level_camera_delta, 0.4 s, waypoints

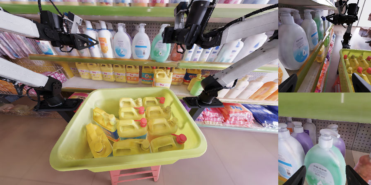R 172 4 572, -20 -4 98, 98 -6 20, 66. L -254 53 525, 98 10 16, 17 -2 -99, 94. Camera 495, 1 61 79, 100 -2 0

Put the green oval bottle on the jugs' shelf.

R493482503508507506499 L506495494500507497500
